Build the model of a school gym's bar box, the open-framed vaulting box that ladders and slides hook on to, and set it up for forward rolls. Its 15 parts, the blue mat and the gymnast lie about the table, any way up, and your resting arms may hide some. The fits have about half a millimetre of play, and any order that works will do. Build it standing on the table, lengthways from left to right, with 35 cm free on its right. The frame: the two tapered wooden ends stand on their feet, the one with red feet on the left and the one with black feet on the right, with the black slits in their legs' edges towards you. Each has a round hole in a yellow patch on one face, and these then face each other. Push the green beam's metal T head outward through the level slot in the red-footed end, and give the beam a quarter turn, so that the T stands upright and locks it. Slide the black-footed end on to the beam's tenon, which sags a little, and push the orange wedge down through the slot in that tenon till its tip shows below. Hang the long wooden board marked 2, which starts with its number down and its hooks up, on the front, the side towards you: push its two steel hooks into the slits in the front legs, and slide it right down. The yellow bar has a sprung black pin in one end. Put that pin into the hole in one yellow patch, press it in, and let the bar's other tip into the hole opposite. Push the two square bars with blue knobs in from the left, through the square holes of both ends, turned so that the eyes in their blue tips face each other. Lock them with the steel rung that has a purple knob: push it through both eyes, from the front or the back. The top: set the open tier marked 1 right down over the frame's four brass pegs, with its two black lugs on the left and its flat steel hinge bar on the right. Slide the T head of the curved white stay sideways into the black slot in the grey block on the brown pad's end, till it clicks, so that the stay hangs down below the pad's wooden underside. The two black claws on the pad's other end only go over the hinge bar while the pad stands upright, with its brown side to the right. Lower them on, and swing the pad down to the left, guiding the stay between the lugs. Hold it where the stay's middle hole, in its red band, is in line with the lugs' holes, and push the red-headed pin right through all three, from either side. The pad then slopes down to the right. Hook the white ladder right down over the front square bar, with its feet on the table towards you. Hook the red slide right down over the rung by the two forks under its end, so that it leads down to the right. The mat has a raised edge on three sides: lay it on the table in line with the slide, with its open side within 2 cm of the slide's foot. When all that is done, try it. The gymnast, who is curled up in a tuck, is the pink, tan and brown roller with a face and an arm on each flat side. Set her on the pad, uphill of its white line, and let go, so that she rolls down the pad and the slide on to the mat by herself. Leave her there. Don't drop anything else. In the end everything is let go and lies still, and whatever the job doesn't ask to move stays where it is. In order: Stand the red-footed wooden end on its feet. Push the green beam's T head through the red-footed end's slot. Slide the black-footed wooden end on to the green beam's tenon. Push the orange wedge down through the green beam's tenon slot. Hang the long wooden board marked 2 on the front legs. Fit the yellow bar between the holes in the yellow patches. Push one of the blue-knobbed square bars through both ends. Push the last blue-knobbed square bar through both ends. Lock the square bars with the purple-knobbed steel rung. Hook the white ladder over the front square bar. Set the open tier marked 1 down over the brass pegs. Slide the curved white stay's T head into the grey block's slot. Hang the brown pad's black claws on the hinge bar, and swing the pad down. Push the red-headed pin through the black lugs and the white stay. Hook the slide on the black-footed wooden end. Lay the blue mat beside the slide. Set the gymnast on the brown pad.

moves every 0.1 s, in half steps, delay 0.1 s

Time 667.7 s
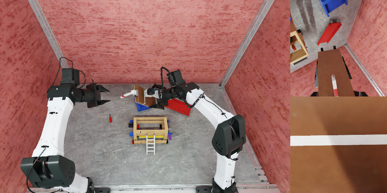C550 R509663381421559517493464593082 L459642369563561548487447584042

R559454443472490539490 L507512478490502499500
R559458439472488541490 L507512478490502499500
R551466445474490537490 L507512478490502499500
R551472445474490541490 L507512478490502499500
R553478441474490545490 L505512480490502499500
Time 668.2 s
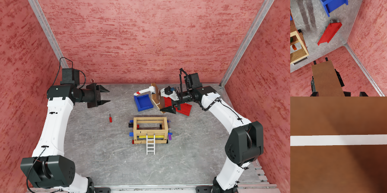C550 R522658372411546508498477597082 L459642369563561548487448584042

R545484448476490539490 L505508484494502500500
R547490450476492539490 L503506488
R547496448476490541490 L504504492
R545506448476492539490 L504504492
R540504458478492535490 L504504492
